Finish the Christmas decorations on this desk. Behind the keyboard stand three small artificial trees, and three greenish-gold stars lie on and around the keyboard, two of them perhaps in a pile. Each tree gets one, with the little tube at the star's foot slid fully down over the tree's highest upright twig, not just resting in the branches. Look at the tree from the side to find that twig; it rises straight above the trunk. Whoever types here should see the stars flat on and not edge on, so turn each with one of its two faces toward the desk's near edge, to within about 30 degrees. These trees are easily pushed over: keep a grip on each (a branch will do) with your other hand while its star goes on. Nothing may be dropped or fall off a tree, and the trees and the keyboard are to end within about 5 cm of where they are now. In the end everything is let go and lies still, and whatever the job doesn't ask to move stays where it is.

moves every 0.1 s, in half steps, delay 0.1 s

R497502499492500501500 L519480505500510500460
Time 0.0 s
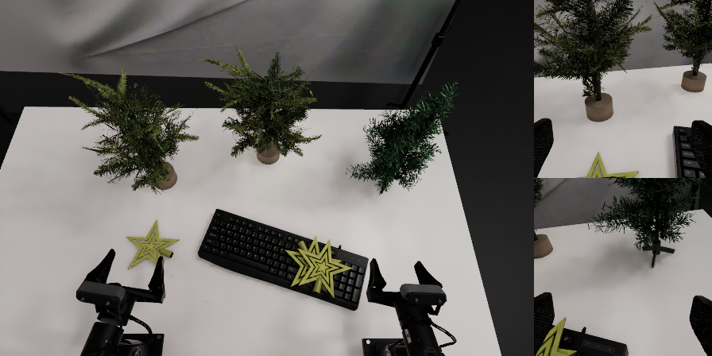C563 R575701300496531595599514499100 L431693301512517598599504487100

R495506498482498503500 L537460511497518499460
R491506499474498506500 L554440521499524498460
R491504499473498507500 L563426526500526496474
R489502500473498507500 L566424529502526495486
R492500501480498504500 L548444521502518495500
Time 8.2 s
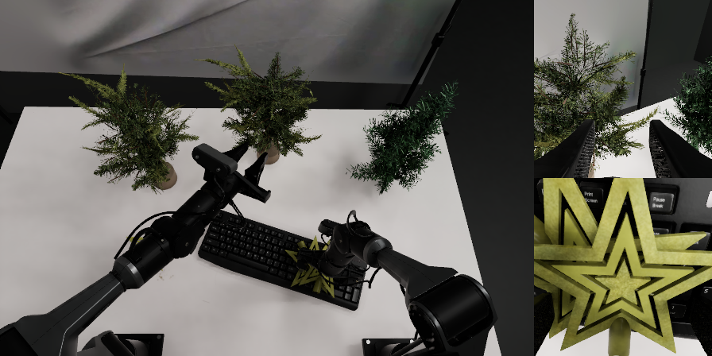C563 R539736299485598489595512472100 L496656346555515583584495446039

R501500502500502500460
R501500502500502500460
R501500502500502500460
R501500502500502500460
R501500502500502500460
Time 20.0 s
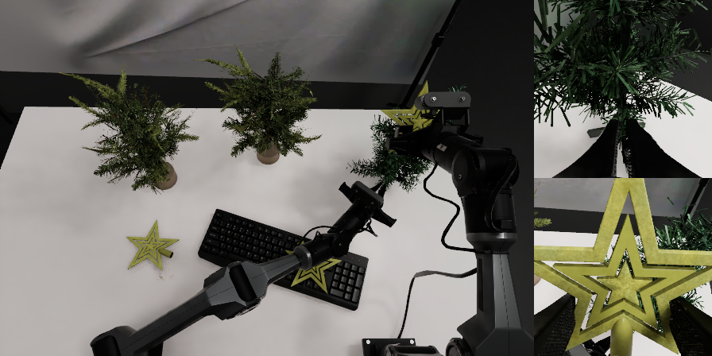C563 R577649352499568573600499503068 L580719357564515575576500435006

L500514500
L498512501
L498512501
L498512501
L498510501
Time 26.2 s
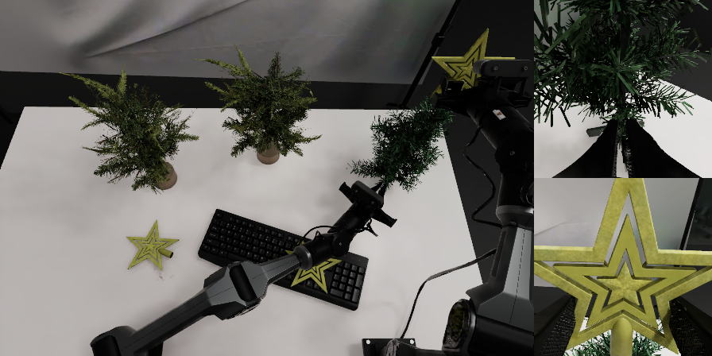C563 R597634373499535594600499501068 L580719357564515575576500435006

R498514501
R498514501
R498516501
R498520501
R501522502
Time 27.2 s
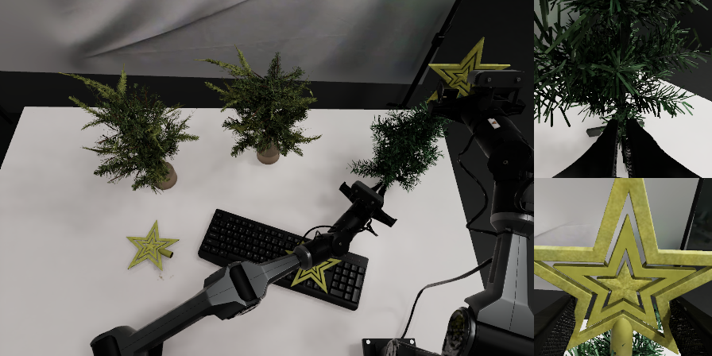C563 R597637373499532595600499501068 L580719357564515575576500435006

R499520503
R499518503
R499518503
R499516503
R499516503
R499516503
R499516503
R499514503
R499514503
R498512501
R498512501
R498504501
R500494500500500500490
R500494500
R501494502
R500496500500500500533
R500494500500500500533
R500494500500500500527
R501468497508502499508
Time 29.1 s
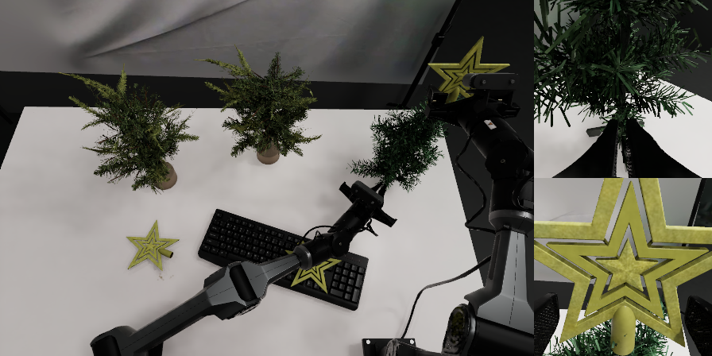C563 R597642373498537593600499503095 L580719357564515575576500435006

R502454495513502499500
R503456497513502499500
R503460497512502497500
R501484497508502499500
R501510497
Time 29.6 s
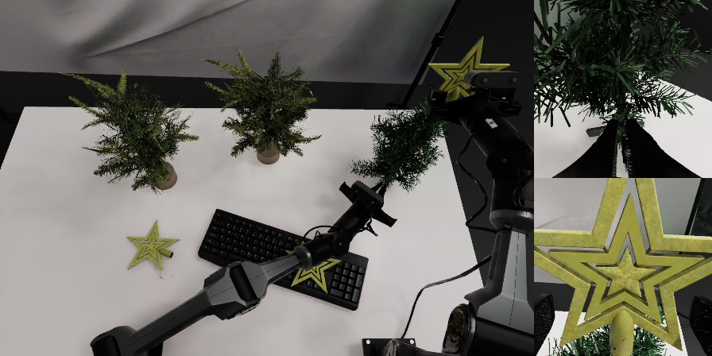C563 R597639373499534594600499502099 L580719357564515575576500435006

R500516485 L500502500500500500534
R499514472 L500502500500500500534
R500500452 L500496500502500499525
R500492437 L506456498507500495506
R478498431499496503460 L503430492510500492500
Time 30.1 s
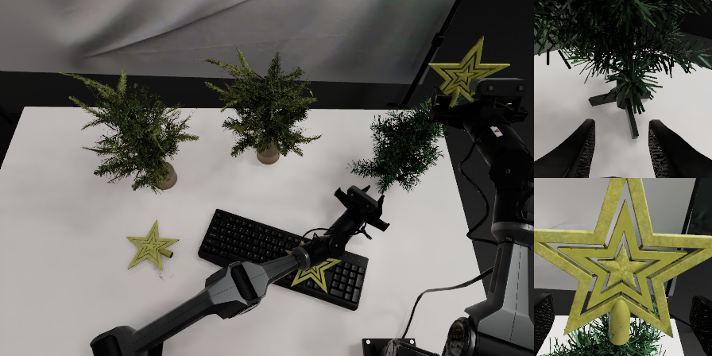C563 R598637368500531595600498501099 L578730357563522574576500435039

R457506431500494506460 L498434484510500492500
R459514454499494507460 L495452487508500494500
R474516478498496505475 L484468476507500495500
R487516495495496504488 L475474460
R491518499 L464464450504500494540
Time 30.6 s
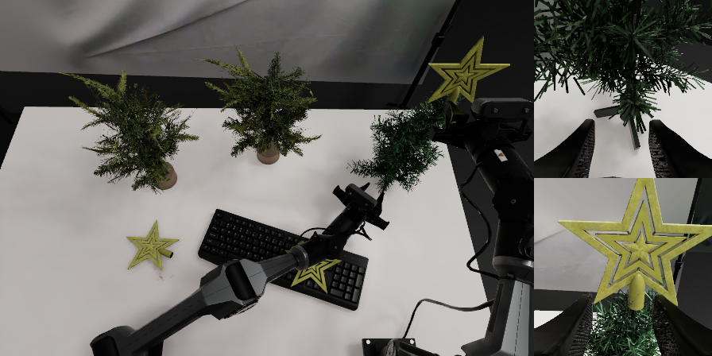C563 R593634357498529596600500502043 L575724356563520575577500436039

R494518500 L462448444506500493540
R492516501 L468420464505502491540
R492516501 L472400484502502488526
R494516500 L473390498502502488513
R496514502 L483418501501502491500
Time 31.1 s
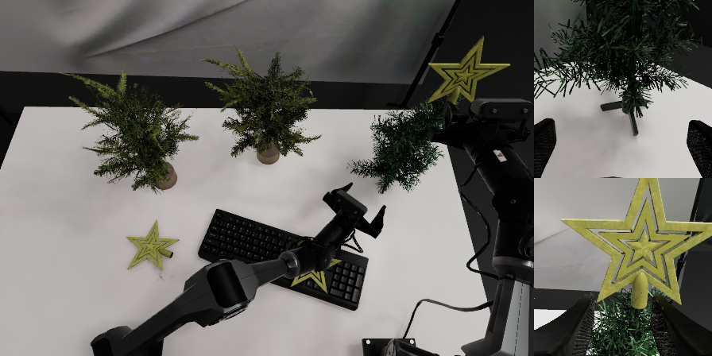C563 R593635357497529596600501503042 L568715349564520575576498436097

R498510501 L477426507501502493500
R499506503 L473426509500504494500
R501504502 L470416510498504494500
L478428509500502494500
L475426508500502494500
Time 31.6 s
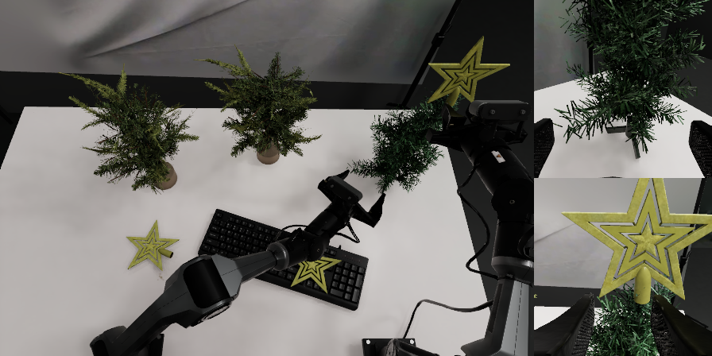C563 R592636357496530595600502503042 L563700351565518574576493435098

L470426506500502494500
L466422506500504494500
L474432504
L475440502
L478448498501502497500
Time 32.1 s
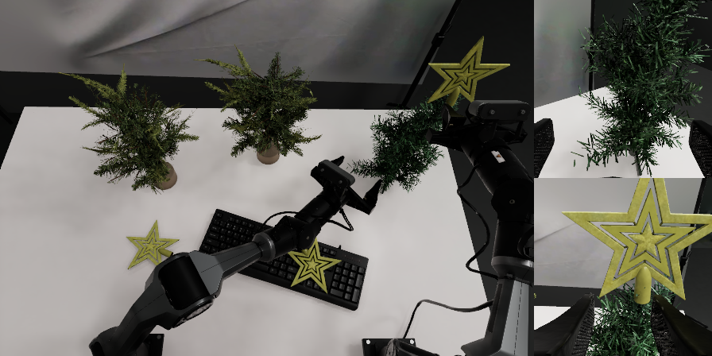C563 R592636357496531595600502503042 L557687353566517573575488435098

L480454498
L480456499
L483462501503500497500
L485468500
L487472499
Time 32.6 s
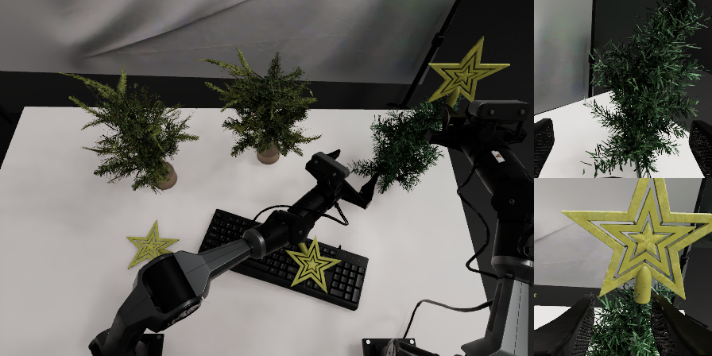C563 R592636357496531595600502503042 L553680353567517572574487434098

L488472498
L489470500501502497500
L489470500
L493476499
L495480498
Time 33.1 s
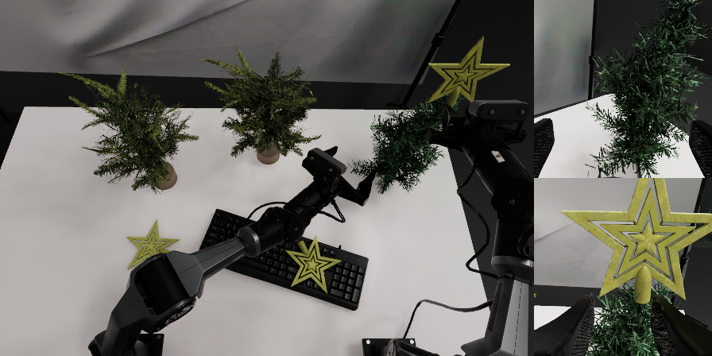C563 R592636357496531595600502503042 L551677353567517572574486434098

L498486496
L499488498
L499486498
L499486498
L499488498
L499490498
L500494500
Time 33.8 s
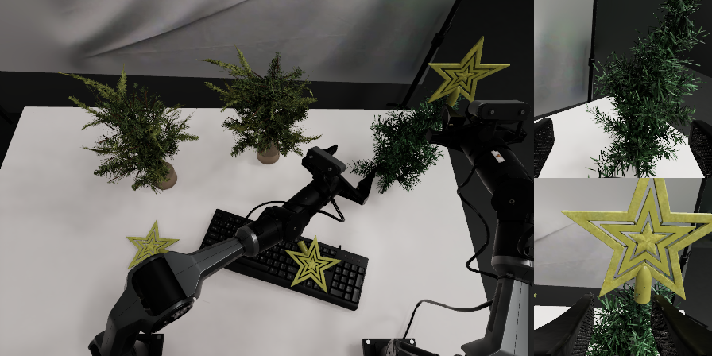C563 R592636357496531595600502503042 L551676353568516572574486434098

hold
hold
L482476499
L465452499500500496500
L451432501
L462446503
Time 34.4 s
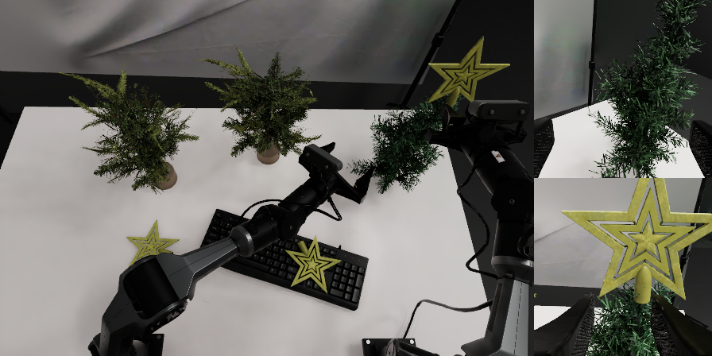C563 R592636357496531595600502503042 L548671352568515572573486433098

L461452499497500497500
L456454494
L447448492496502500500
L459460495
L456460494497500497500
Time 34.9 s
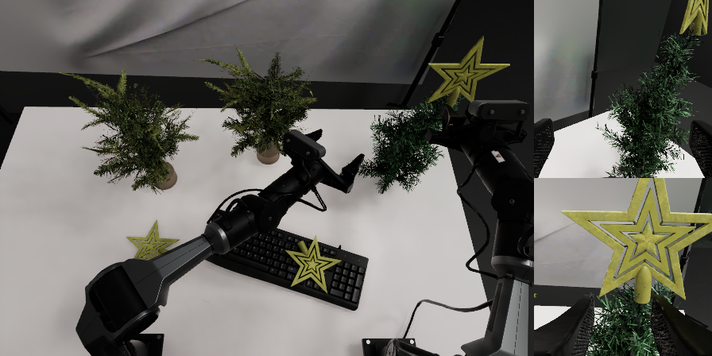C563 R592636357496531595600502503042 L538657352569513572573484433098

L453458491
L445452488497500499500
L458462491
L455464490
L449464486497500497500
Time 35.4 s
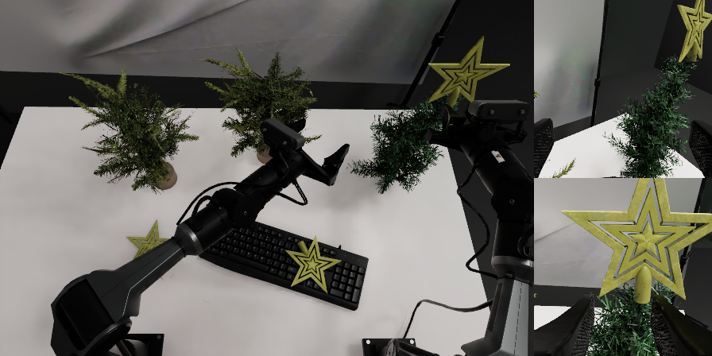C563 R592636357496531595600502503042 L529647350569511572573483433098

L441458483
L456468488
L453468485
L447470481496498500500
L436466476
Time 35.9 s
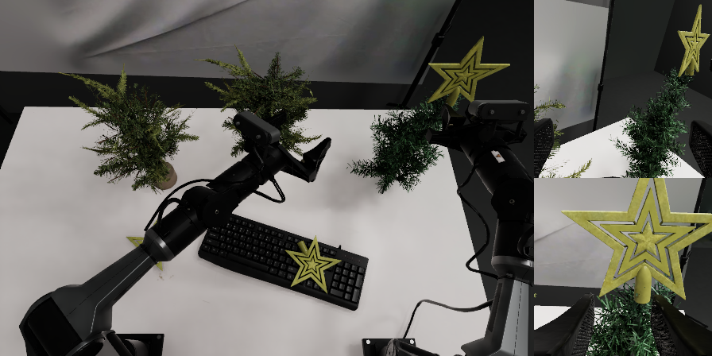C563 R592636357496531595600502503042 L518638347568510572573482434098

L455474484
L451476481496496502500
L443478478
L433474474496496502500
L451480481
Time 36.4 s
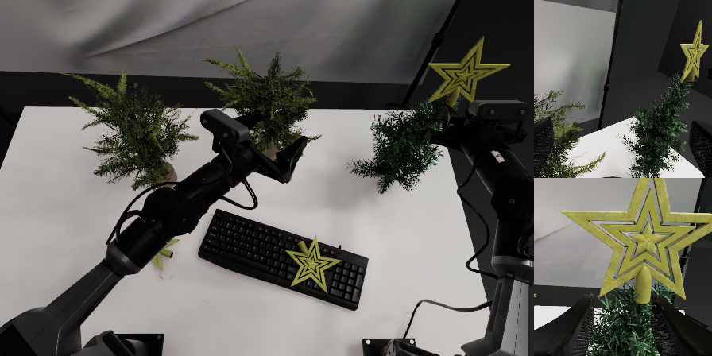C563 R592636357496531595600502503042 L506630343567511574574481436098

L450482477496496500500
L444486473494494502500
L431484468494494500500
L450488477496494502500
L449492476496494502500
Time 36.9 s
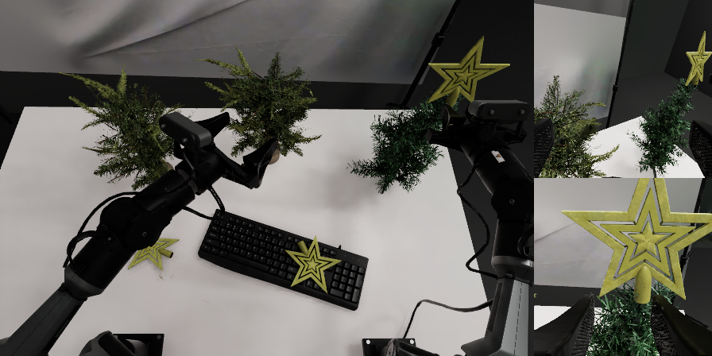C563 R592636357496531595600502503042 L492624337563512576577481439098

L443496472492492501500
L428498467493490503500
L447498476494494502500
L446504474493492503500
L443510472491490504500
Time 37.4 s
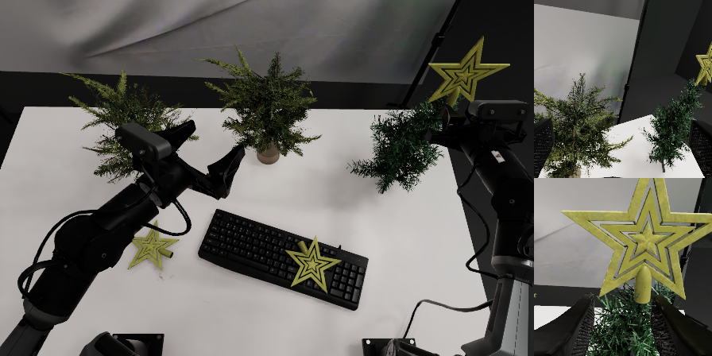C563 R592636357496531595600502503042 L480621331559513580581481444098

L432512465488486503500
L449510476490490502500
L447516476487488501500
L439526473486484502500
L429530469483482501500
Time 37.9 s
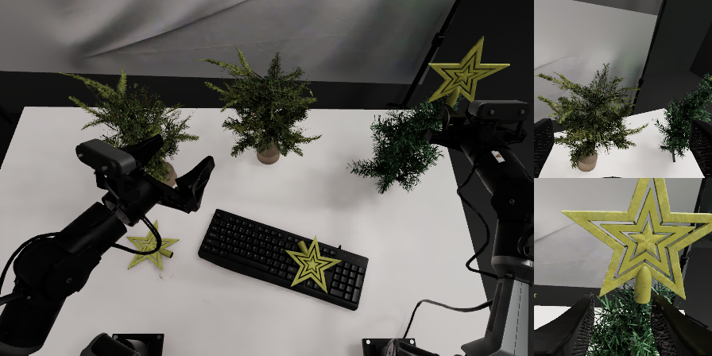C563 R592636357496531595600502503042 L467622324552518584585479452098

L448524478487486501500
L450532479483484501500
L446542479478480498500
L442546480478478498500
R470506495503498503500 L445548486475478497500
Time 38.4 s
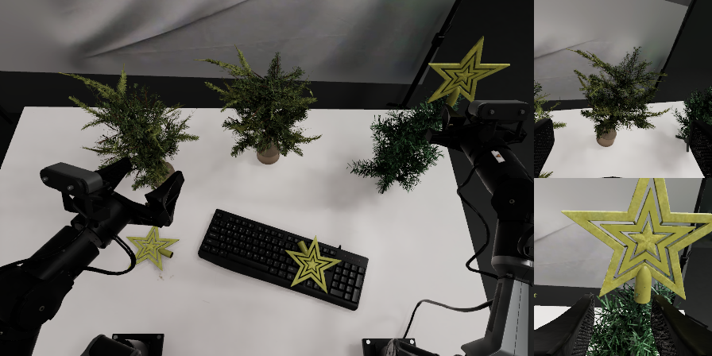C563 R592636357496531595600502503042 L454627318540527587591475466098

R441512492506494508500 L451550492477478496500
R419514488509492511500 L454552493474480495500
R445502486509496507500 L469538498481486497500
R446500490510496504500 L474538500481486497500
R441502492510494504500 L478542500480486493500
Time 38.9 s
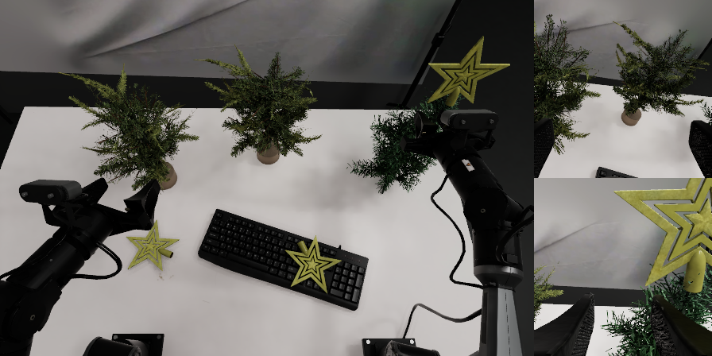C563 R580641357490528595599507508042 L444635316527539588594470484098

R424508494511492506500 L472550501477482490500
R446504494509494505500 L477540503481486495500
R446504496510494503500 L478542505481486495500
R441504498512492502500 L477544507478484494500
R424506499512488504500 L474552511475482493500
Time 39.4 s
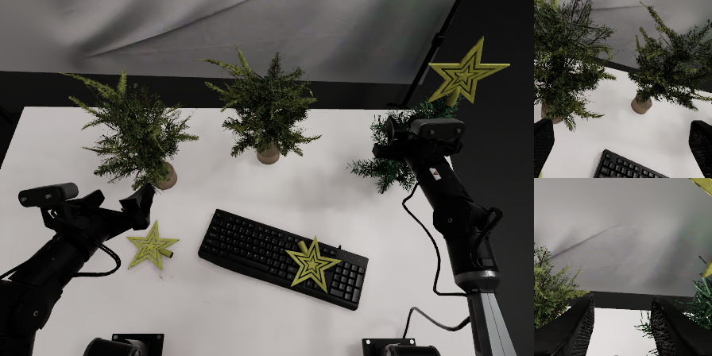C563 R567645357483524596598510515042 L439641315520548585593465497098

R445502499510492503500 L481540508482486494500
R446504500510492503500 L483546511481488495500
R438510506510492503500 L483554516476486495500
R423516508510488503500 L479562517471482492500
R444512506507492501500 L486550514477488492500
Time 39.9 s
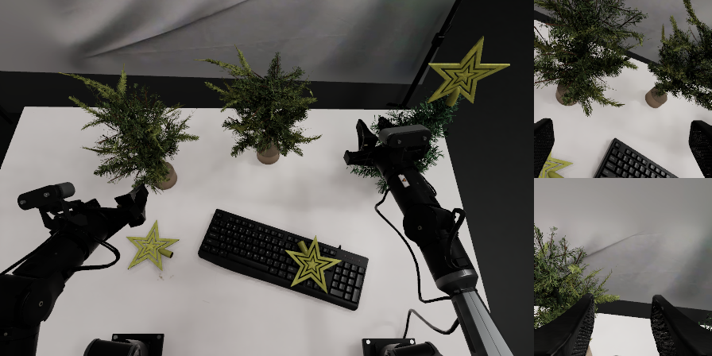C563 R552647357475518595597510523042 L435649316514557581591461512098

R444510506507492501500 L486550514477486492500
R437510504510490503500 L487554516477486492500
R422514504512488502500 L487564516472484490500
R442510502509490501500 L488552513478488494500
R442508502508490499500 L488552513478488494500
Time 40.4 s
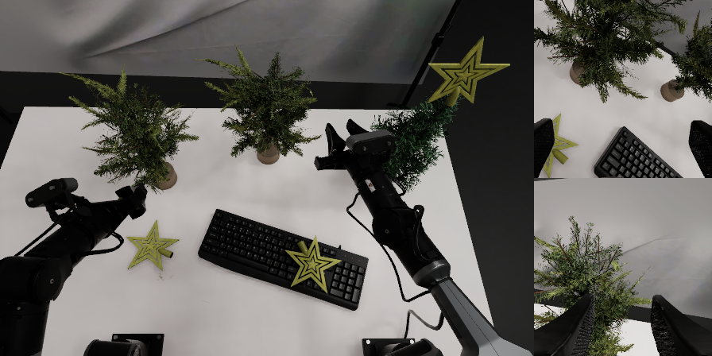C563 R538651358468513594594510531042 L432658318509567574587458527098

R435508501511488500500 L488556513475486493500
R420510500511486500500 L485566517472484490500
R441508498509490501500 L490554513477488492500
R440508496509490501500 L492554512477488492500
R433508495512488502500 L494560511475488491500
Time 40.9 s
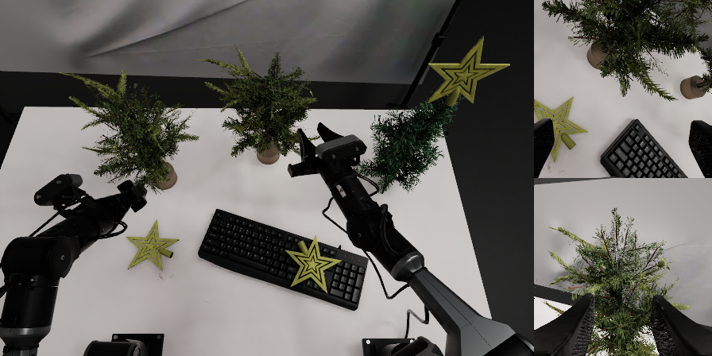C563 R524655358460509591592509539042 L429667321506576564582460541098

R420512494513486501500 L490568513472484490500
R439508495509490501500 L493554509479488491500
R440508490509490501500 L496556506479488491500
R435508488512488502500 L494560507477486490500
R424510488512486504500 L496568510474484489500
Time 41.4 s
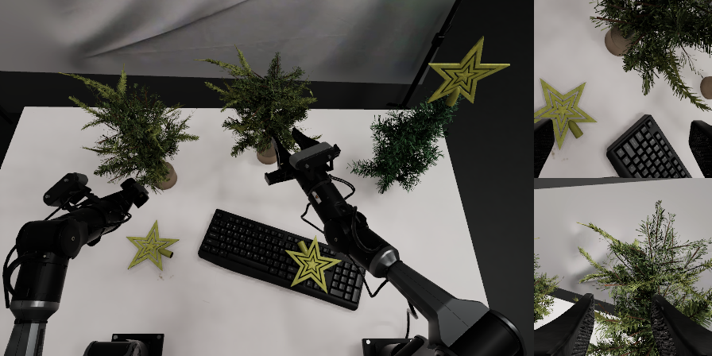C563 R510659357453505588588506546042 L427677322504584554576463553098

R442504489510490503500 L497554508479488491500
R439504488510490503500 L499556507479488491500
R431502485512488504500 L499560507477486490500
R421504483515486505500 L499570507473482487500
R440498486512488504500 L500554504480486489500
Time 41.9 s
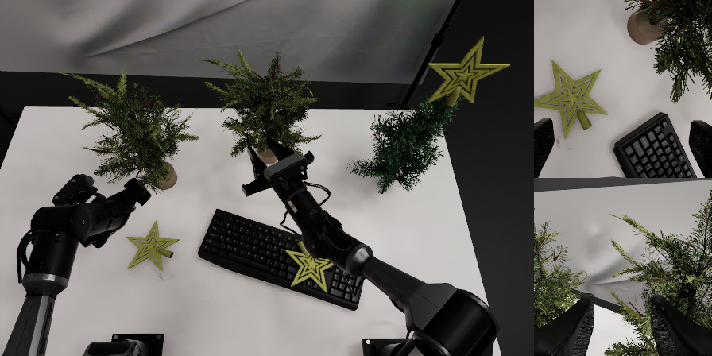C563 R497665354446501584584504554042 L425688323503591541569468565098

R441498483513488505500 L501556502481486491500
R433500480512488508500 L503560501478486489500
R423506475514486507500 L502570504476484488500
R440500479511488506500 L503554501481486491500
R443502478511488506500 L504556500481486491500
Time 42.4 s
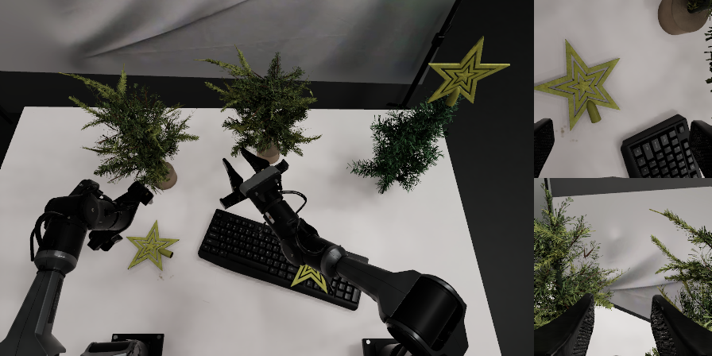C563 R483670350440496580580502561042 L424699323504596528561475575098

R438506476511488506500 L504560498478484489500
R427512469512486508500 L503572497474482489500
R443504476511488506500 L505556496481486491500
R446508473511488506500 L506556493482486492500
R442512470512486508500 L505562491479484491500
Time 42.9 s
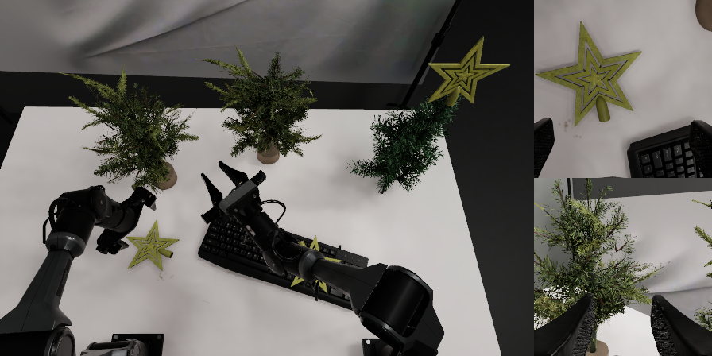C563 R471676345434492575575500566042 L424709322506599516553483583098

R437516468510486509500 L505568487475482491500
R447510472509488507500 L506556489479486491500
R454504473507488508500 L506546489482486492500
R462502477508490510500 L506542489484488493500
R467502479507492508500 L506540489484488493500
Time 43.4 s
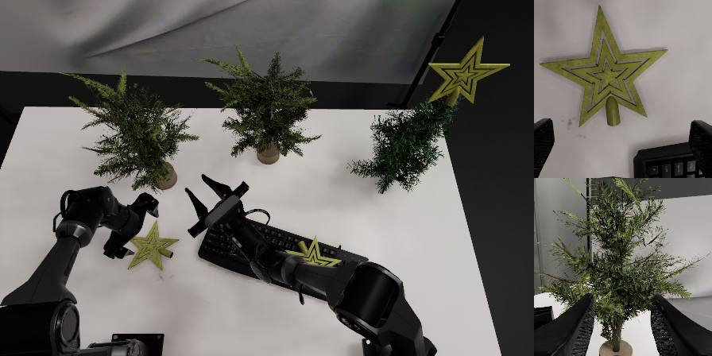C563 R462683340429488569570499571042 L424719320508600505545492589098

R471500482507492508500 L506536489487490495500
R473496483507492506500 L507532491490490496500
R477492486505494507500 L508528493490492496500
R479490487505494507500 L508526493491492495500
R480490489505494507500 L508524493491494495500
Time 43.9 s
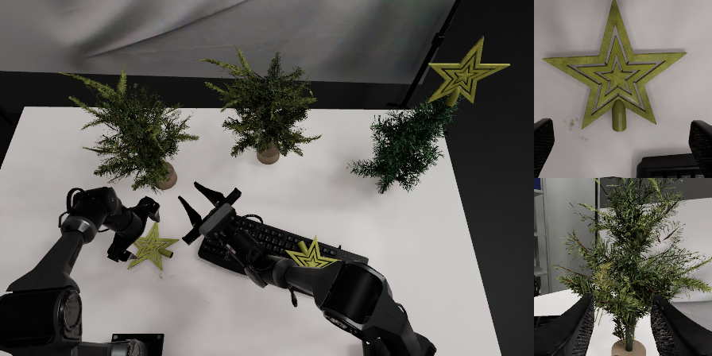C563 R458686337427486567568498574042 L424724319509600499540497592098

R482492488505494507500 L508522493491494495500
R482492488505494507500 L507524491490494496500
R485488489505496507500 L505520491491494495500
R488484492504496505500 L506514493494496496500
R491480495504496505500 L507510495497496497500
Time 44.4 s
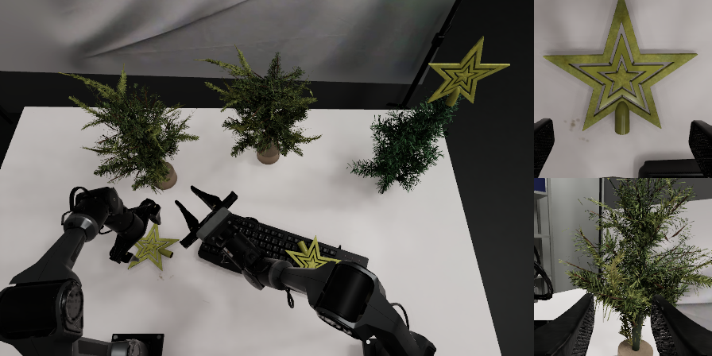C563 R455689336426484565566498575042 L424726318510599496538500592098

R492480497504498505500 L507510495497496497500
R492480497502498506500 L507510495497496497500
R493480499502498506500 L507510495497498497500
R495484498 L506508498
R497490499 L504506498
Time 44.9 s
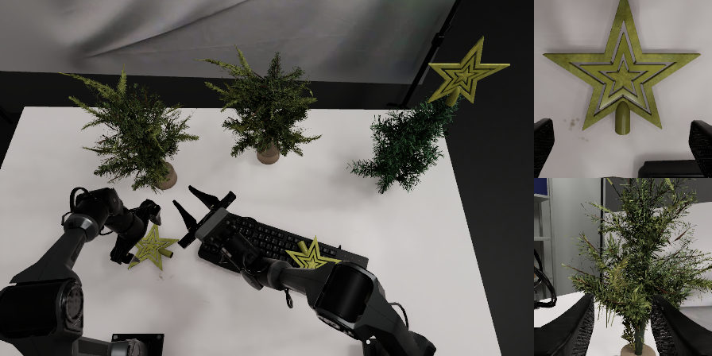C563 R455687335426483565566498575042 L425727318511599495537500593098

R499494498 L502502499
R499496498
hold
hold
R494494507 L502514499
R488490513 L504528500
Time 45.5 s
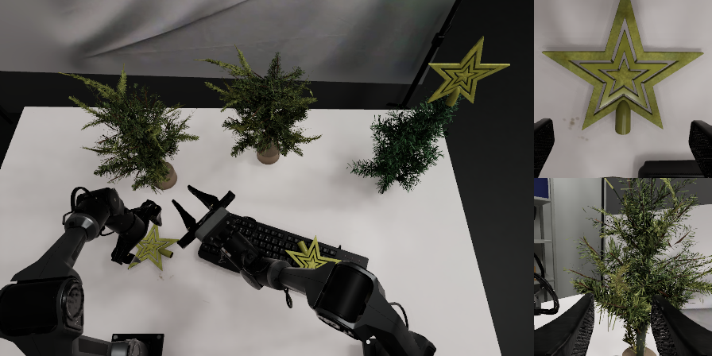C563 R454686335426482565566499575042 L425727318512599495537501593098

R479490522 L505546502
R473498528 L505556502
R480508525498502494500 L505542502
R479512528498502494500 L506534504
R478512531498502494500 L508528503
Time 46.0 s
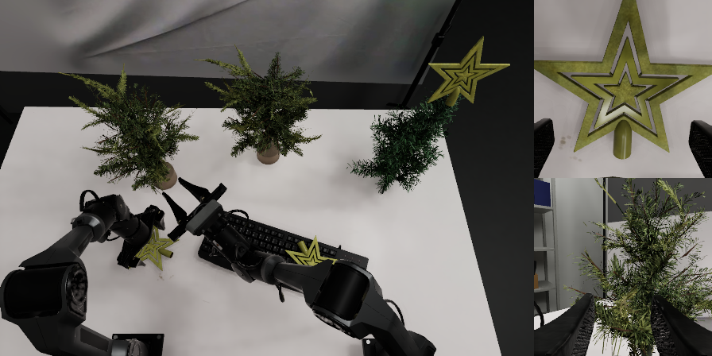C563 R449682338426479564565500576042 L425736318512599495535501594098

R484512528498502494500 L507522501
R485512528500502494500 L504518500
R486512525500502494500 L504514500
R486514523500502494500 L504514500
R487514521500502494500 L504514500
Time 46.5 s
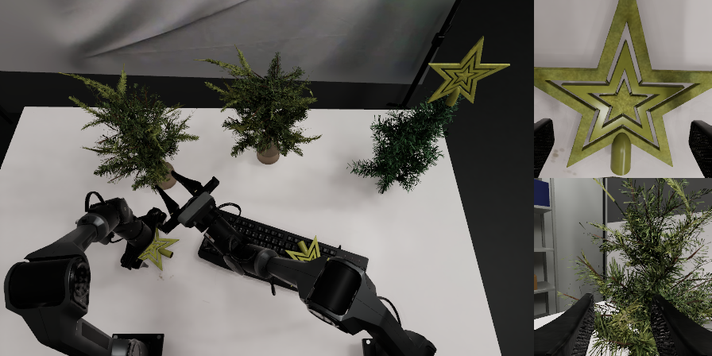C563 R445681342426479564565500576042 L426740318512599495535501594098

R492514516498502494500 L504510500
R497514514497502493500 L504510500
R501514513498502494500 L506512500
R505514511498502494500 L506516498
R505514511 L506514498
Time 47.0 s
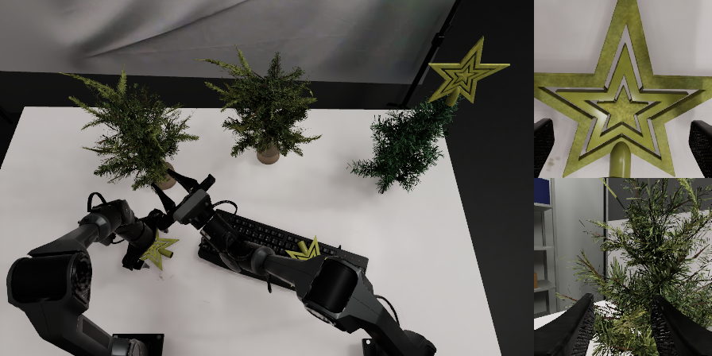C563 R443681343425480563565500576042 L426743318512599495535501594098

R505514511500502496460 L504508498
R503512507500502496460 L504502500
R502508504498502496474 L504502500
R500506500499500498488 L504502500
R497506497497500499490 L504502500
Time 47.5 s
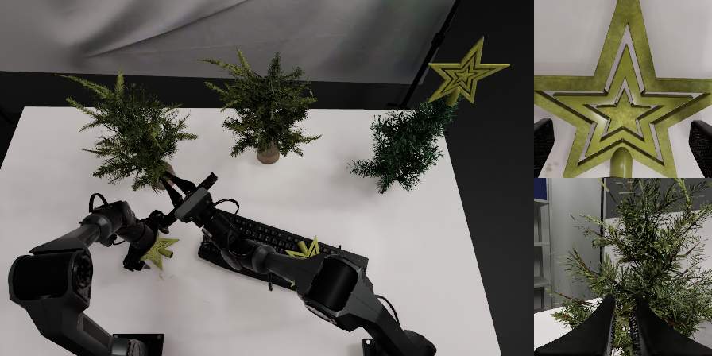C563 R444682345426481564566497575011 L426744318512599495535501594098

R497504497498500501490
R497504497497500499490
R499504498
R499504498
R500504500
R500504500
R499504498
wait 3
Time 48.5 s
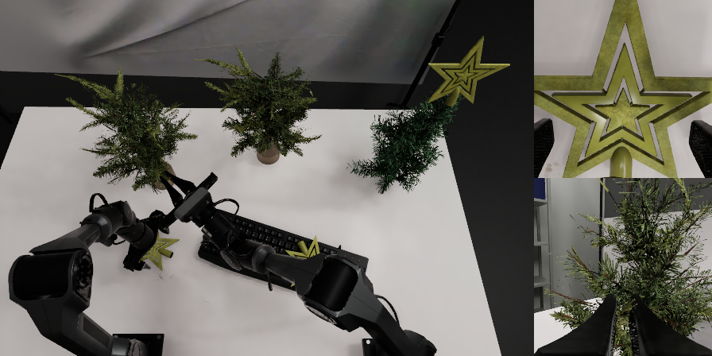C563 R444682345426481565566497575010 L426744318512599495536501593099

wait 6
L502500499500500500460
L502500499500500500460
L502502499500500500460
L500502500500498500460
L500500500500498500460
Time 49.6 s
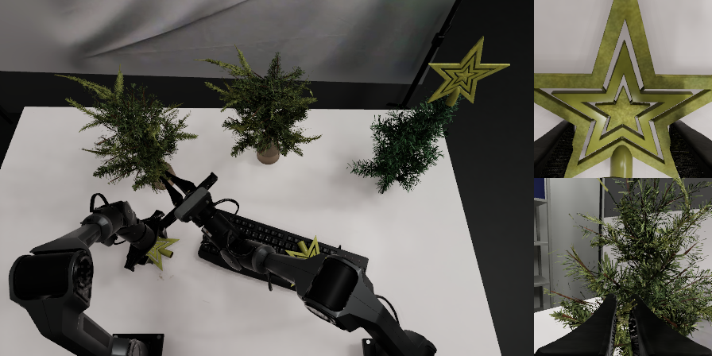C563 R444682345426481565566498575010 L426744318512599495536501593068

L500500500500498500460
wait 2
L499486503
L499472503
L496450500500502500490
L492428501
L472406485507514506490
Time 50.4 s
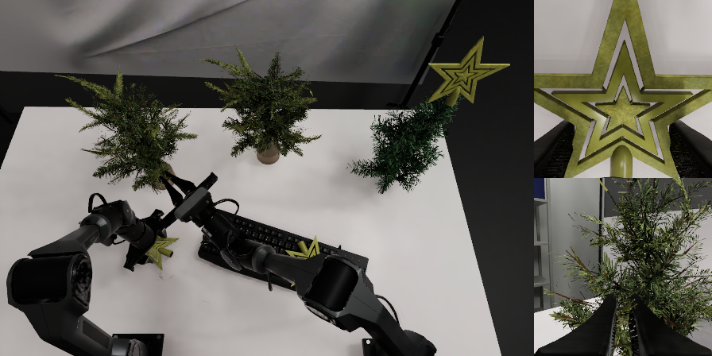C563 R444682345426481565566498575010 L427741317512599495535500594068

L455394469511522511490
L442392459518530517490
L437398452519534520490
L441404455521534524490
L446406464523534525490
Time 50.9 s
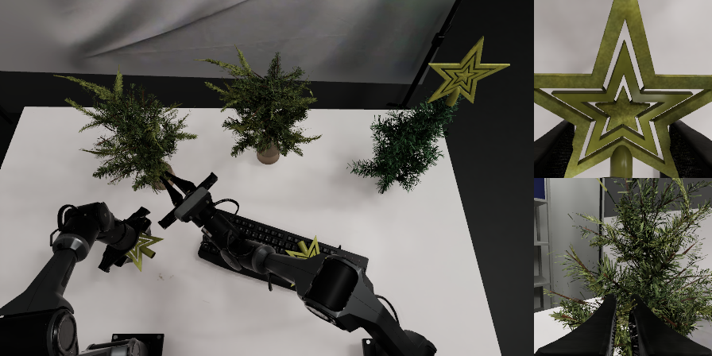C563 R444682345426481565566498575010 L420721313505600506550492586068

L453406476526532526490
L459404484527530528490
L465400493528526527490
L469394504531524528490
L476386514533524528490
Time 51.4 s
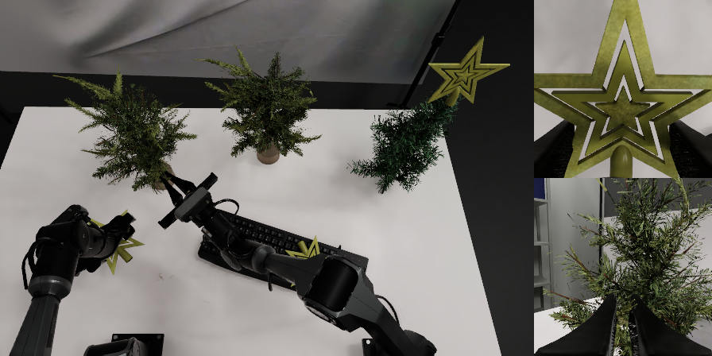C563 R444682345426482565566498575010 L413704309493597524569487572068

L482382518533524528490
L490378523535526527490
L498374527535526527490
L507372532536526524490
L512372534536526524490
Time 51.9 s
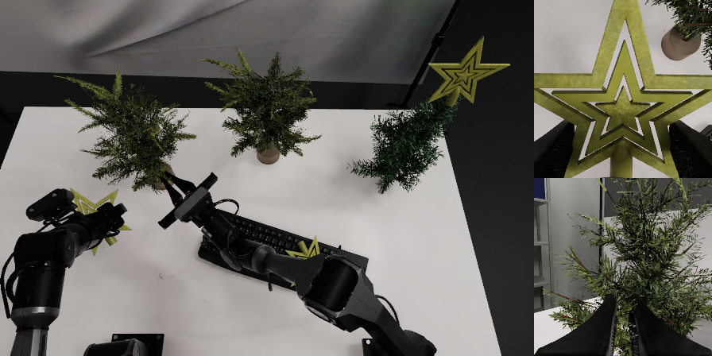C563 R444682345426482565566498575010 L412683315485586548582483555068

L520372537536526524490
L528372542536528524490
L540376551535530522490
L548380558533532523490
L552402559528530521490
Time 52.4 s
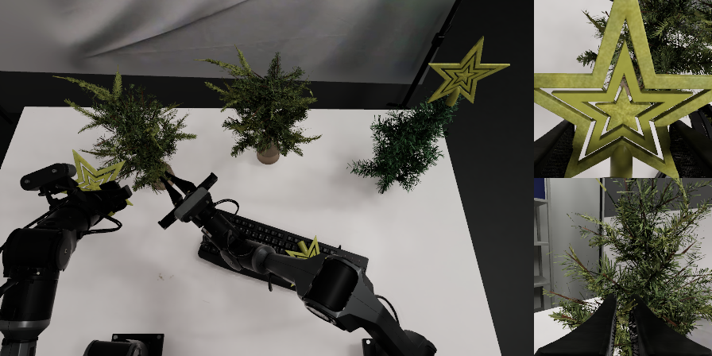C563 R444682345426482565566498575010 L420661325488572569594485532068

L551422557523526519490
L547436550518522518490
L530450535514514514490
L525458529513512512490
L523464525513510510490
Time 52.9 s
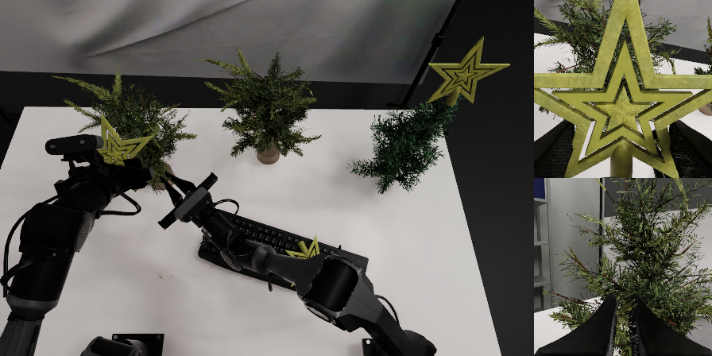C563 R444682345426482565566498575010 L431651335495564577599492513068

L523466525511510511490
L518468523510508509490
L512470519509506507490
L509470516509504507490
L508470514509504507490
